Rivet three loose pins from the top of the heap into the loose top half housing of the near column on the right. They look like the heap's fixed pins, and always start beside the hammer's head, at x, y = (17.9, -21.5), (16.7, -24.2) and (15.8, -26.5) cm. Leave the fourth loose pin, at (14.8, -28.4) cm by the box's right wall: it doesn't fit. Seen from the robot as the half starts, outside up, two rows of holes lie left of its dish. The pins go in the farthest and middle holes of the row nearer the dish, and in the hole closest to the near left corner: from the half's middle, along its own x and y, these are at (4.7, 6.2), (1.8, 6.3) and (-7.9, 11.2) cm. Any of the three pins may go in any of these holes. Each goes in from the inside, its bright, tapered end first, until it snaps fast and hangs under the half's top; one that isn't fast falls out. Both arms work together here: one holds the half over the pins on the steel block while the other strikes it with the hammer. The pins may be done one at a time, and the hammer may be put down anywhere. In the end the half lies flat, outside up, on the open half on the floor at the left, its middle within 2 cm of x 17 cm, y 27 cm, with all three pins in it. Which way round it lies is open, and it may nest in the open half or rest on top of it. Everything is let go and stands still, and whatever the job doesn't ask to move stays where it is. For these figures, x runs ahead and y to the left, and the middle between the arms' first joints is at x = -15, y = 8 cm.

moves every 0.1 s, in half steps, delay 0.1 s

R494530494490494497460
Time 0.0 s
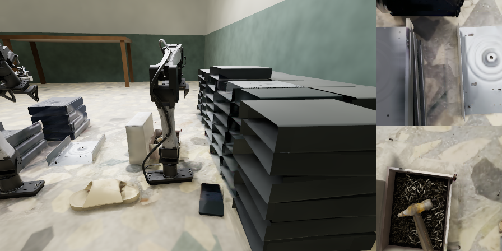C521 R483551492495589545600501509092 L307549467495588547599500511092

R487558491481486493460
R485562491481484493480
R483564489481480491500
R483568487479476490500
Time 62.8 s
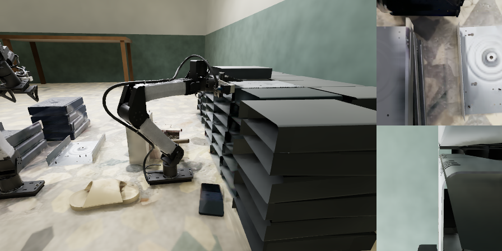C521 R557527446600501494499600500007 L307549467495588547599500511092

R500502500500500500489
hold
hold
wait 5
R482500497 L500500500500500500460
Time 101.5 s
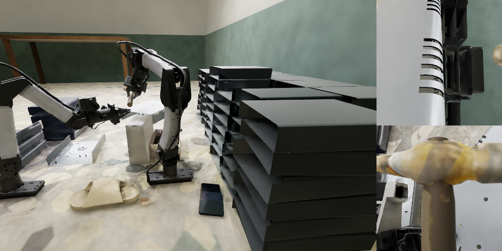C521 R427548482454576546589540523024 L424565483579498561497400500003

L502512500
L500510502
L500504502
hold
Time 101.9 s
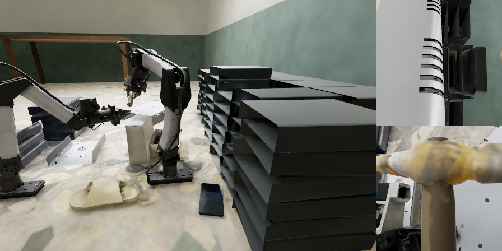C521 R427548482454576546589540523024 L424567483579499561499400501003

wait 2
L500500500
L500502500
L500504500
L500506500
L500506498
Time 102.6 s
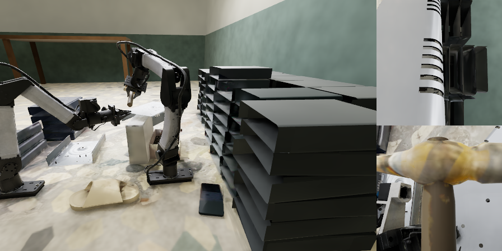C521 R427548482454576546589540523024 L424568483579499561499400501003

L500506498
L500506498
L500506500
L500506500
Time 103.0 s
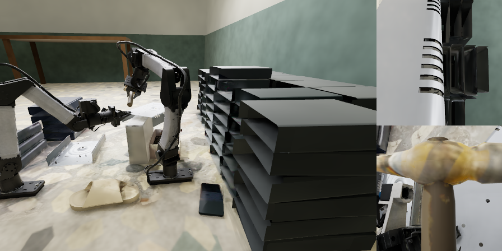C521 R427548482454576546589540523024 L424569482579499561499400501003

L500506500
L500508500
L500508498
L500506498
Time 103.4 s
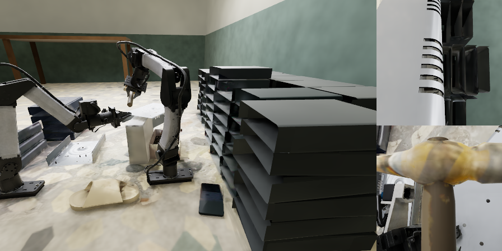C521 R427548482454576546589540523024 L424570482579499561498400501003

hold
hold
hold
hold
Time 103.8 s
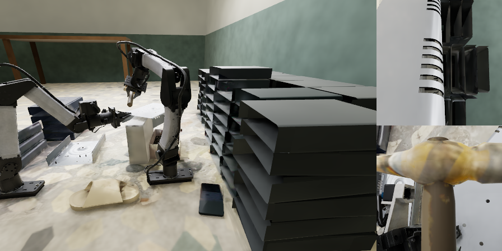C521 R427548482454576546589540523024 L424570482579499561498400500003

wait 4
L498504502
L498504502
L498506502
L500508502
L500508502
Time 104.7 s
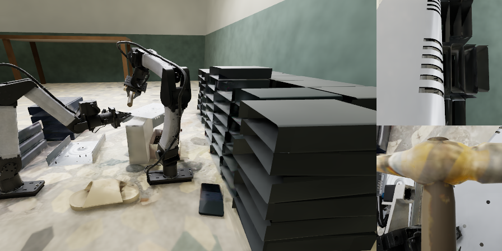C521 R427548482454576546589540523024 L424570482579498561498400500003

L498508502
L498506500
L500506500
L500506500
L500506500
L500506500
L500506500
L500506500
L500506500
L500506500
L500506500
L500504500
L500504500
L500504500
L500504500
L500504500
L500504500
L500504500
L500504500
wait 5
R496488502499516520490
R490476507497532542490
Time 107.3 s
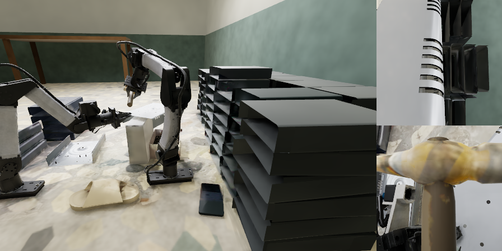C521 R426546483452573549587544521024 L424570482579498561498400500003

R492470503494542561490
R501476492485544567490
R503476488479542572490
R501476488478540576490
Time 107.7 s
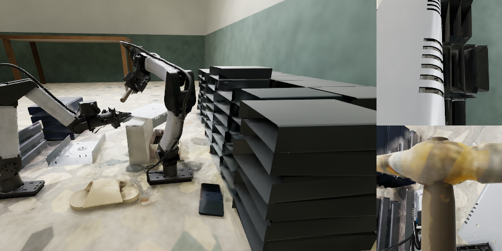C521 R424540485442556560572569506024 L424570482579498561498400500003

R503478486474534578490
R507480483472530580490
R508478479470524580490
R510478479470520580490
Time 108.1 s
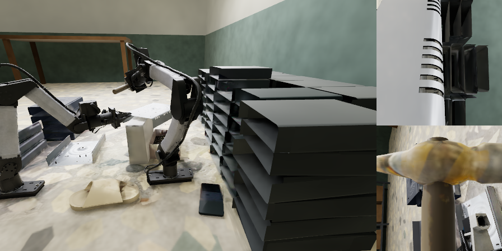C521 R424532483433530567531594489024 L424570482579498561498400500003

R509492485476512556490
R507508491480506532490
R504516498487502513490
R502516500492502507490
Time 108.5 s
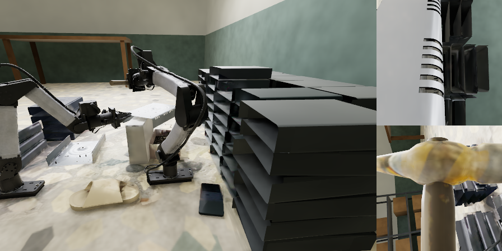C521 R424530481431524568514597480024 L424570482579498561498400500003

R502638500
R504762500
R508748497487500491490
R506654500483500485490
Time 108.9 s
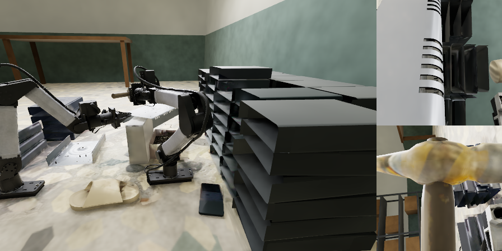C521 R425558481430521568511598482024 L424571482579500561498400501003

R504442500496500496490 L500494500
R504344500494502496490 L500492500
R500342506501500492490 L500492500
R497366512518498495490 L500492500
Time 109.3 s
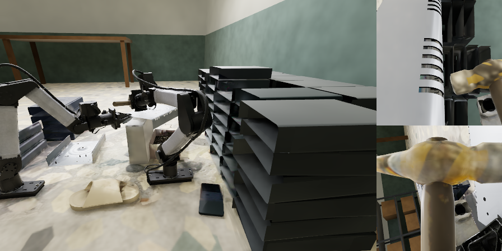C521 R425545481431529566516595475024 L424571482579499561498400501003

R501444510520492470490 L500492500
R497502516514488445490 L500492500
R497510518521478426490 L500492500
R499496518530468420490 L500494500
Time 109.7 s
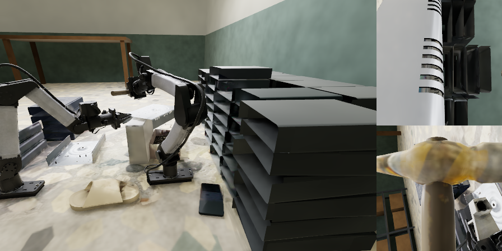C521 R424544481435545561539589476024 L424571482579499561498400501003

R503488514536456415490 L500494500
R507492512538450413490 L500494500
R511500511534446419490 L500494500
R513506509531446426490 L500494500
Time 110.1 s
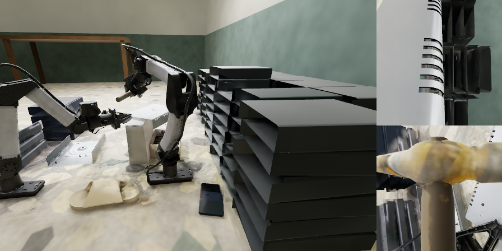C521 R425545481445567551576565496024 L424571482579499561498400501003

R511510507526452442490 L500494500
R511514507523460454490 L500494500
R508508505516472471490 L500494500
R506500506513482481490 L500494500
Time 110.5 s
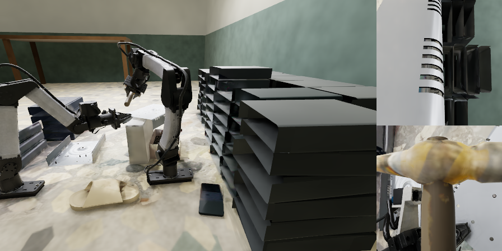C521 R426549481453576544588544518024 L424571482579499561498400501003

R502492506509490489490 L500494500
R504492506508496493490 L500494500
R504494506506498494490 L500494500
R502494504506498496490 L500494500
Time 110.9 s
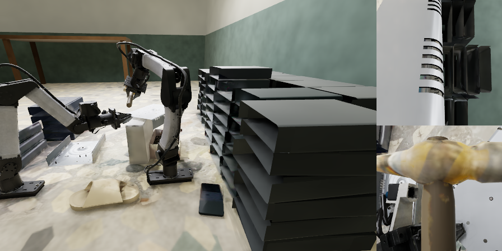C521 R427548481453576545588541522024 L424571482579499561498400501003

R502496504 L500494500
L500494500
L500494500
L500494500
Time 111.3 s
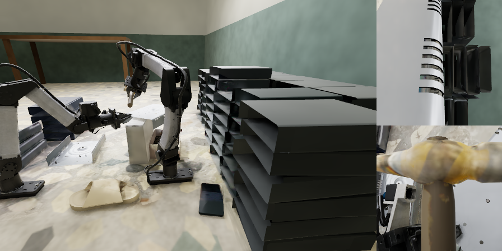C521 R427548482454576546589539523024 L424571482579499561498400501003

L500494500
L500494500
L500496500
L500494500
L500494500
L500494500
L500496500
L500496500
L500496500
L500496500
L500496500
L500496500
L500496500
L500496500
hold
R502500498498502498490 L500484502
R504504496496504494490 L500474500
R509508491493508488490 L499464512500498500497
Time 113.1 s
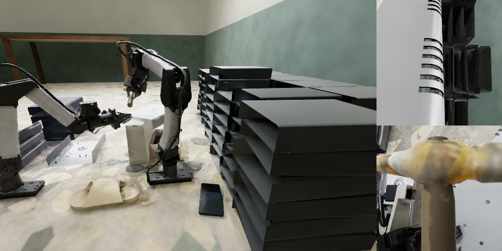C521 R427547481454576546589539524024 L424571482579501561499400502003

R513516491491514483490 L498456524502494498497
R521520490490520477490 L494452551504488496497
R527520492492524473490 L489448571506482494497
R532514494496526470490 L483448592507476491497
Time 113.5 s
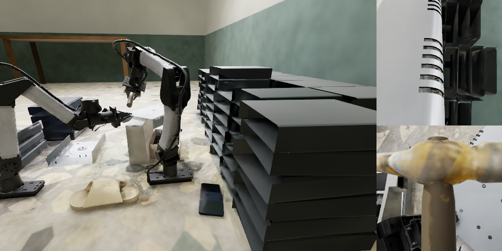C521 R429549477465583543594530518024 L425570484579505562503400505003

R534512497500526470490 L478452610509470491497
R530508504502522476490 L479470600506472494497
R533512506504522476490 L479484600504472498497
R532514504504520476490 L480486602502472498497
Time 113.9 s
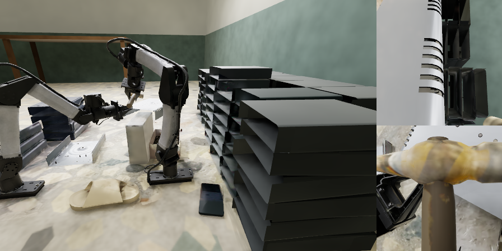C521 R431550476478587545598519510024 L423565497570502571500400502003

R528516504502518478490 L483482592504476496497
R525524506502518478490 L468468587506472496497
R523532508504518478490 L458460585508470495497
R523548506502516478490 L439452571508466495497
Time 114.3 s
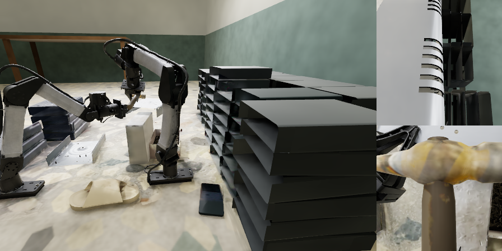C521 R433551475486587547599513505024 L420564508562503578501400503003

R523566506500514478490 L424446558508464495497
R525574506498514478490 L412444533506466496497
R526568502499512480490 L405424511510468493497
R528554500501510482490 L411408497513474491497
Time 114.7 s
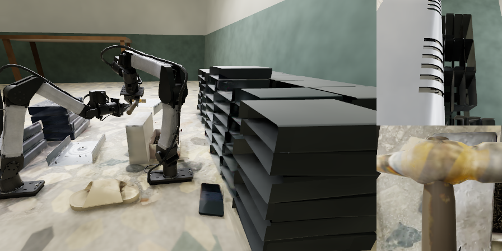C521 R432560476493589546600507502024 L411564513551507586503400506003

R528544500501510484490 L409410493514474493497
R528538498503508486490 L398428504510468495497
R530534500503508486490 L408450505508470497497
R530532498503508486490 L430470501504476498497
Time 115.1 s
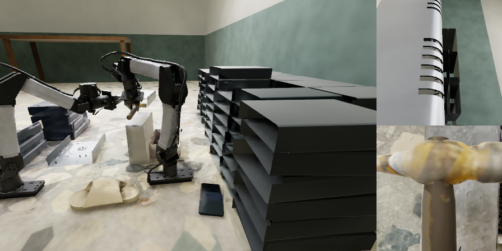C521 R432566476496589545600505500024 L400552511542501591499400501003

R530526498503508488490 L448478500502484500497
R530528498503508488490 L462482501502488500497
R530528498503506488490 L470480502506492498497
R530530498503506488490 L472480502506492498497
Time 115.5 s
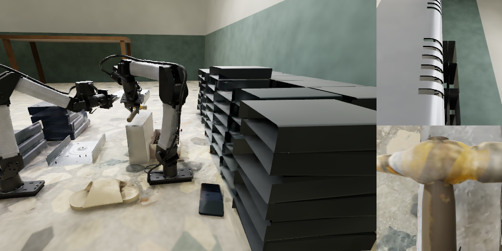C521 R433568476497589545600504499024 L398552511539502592500400502003

R530528496503506488490 L474480502506494498497
R530528496503506488490 L474478502506494498497
R530528498503506488490 L474476502506494498497
R530526498503506488490 L478478504506494496497
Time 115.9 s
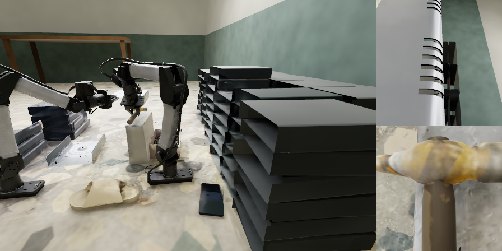C521 R433570475497589546600504499024 L396552511538502593500400502003

R530522498503506488490 L488486503504496498497
R530516498503506488490 L496496500
R530514498503506488490
R530512498503506488490 L502504500
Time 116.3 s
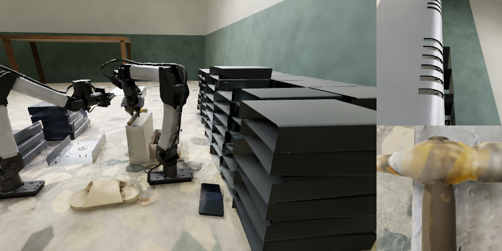C521 R433571475497589545600504499024 L394549511536500593499400500003

R528512498503506488490
R524510498503504490490
R518506499502504494490
R512506499500502494490
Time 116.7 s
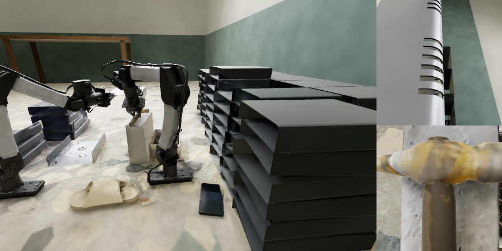C521 R435572475501588547600501497024 L394550511536500593499400500003

R506508500
R504508500
R502508500
R502508500
R502508500
R502506500
R502506500
R502506500
R502506502
R502506502
R500506500
R500506500
R500506500
R500506500
R500504500
R500504500
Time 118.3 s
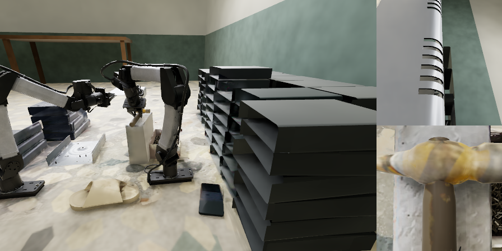C521 R436572475502588547600499496024 L394550511536500593499400500003

hold
hold
hold
R498496500
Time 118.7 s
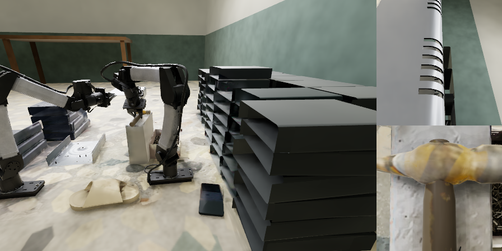C521 R436573475503588547600498496024 L394550511536500593499400500003

R498496500
R498494500500500502522
R498492500500500502522
R498480500500500502519
R494470498
